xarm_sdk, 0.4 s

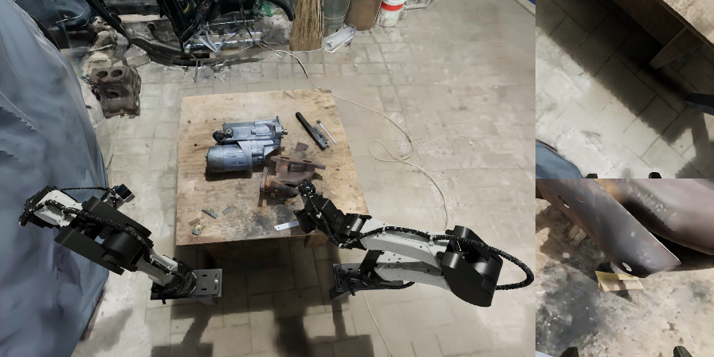R 209 -92 54, 62 33 -71, 48 -88 1, 54. L 179 466 93, 30 -30 -91, -69 -72 1, 29. Camera -142 49 900, 48 -3 -87, -4 -100 1
right.set_servo_cartesian([209.1, -92.2, 53.9, 179.0, -44.9, 29.1])
right.set_gripper_position(489)
left.set_servo_cartesian([178.8, 466.2, 92.8, 179.3, -25.1, -43.7])
left.set_gripper_position(258)

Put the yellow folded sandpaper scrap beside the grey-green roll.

right.set_servo_cartesian([212.9, -91.4, 54.8, 179.8, -46.8, 28.5])
right.set_gripper_position(500)
left.set_servo_cartesian([178.8, 466.2, 92.8, 179.4, -25.1, -43.8])
left.set_gripper_position(257)
